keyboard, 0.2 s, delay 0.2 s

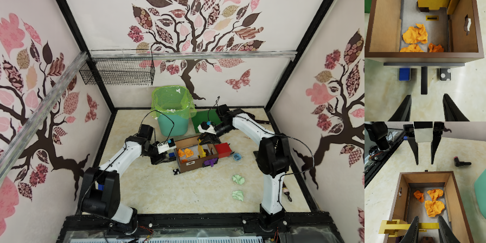R 87 718 471, -82 52 -23, -26 1 96, 26. L -95 777 415, 55 82 17, 27 1 -96, 42. Camera 889, -1 76 64, 100 1 0

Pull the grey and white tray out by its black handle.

R> f2 s1 l1 x26 L> f3 x1
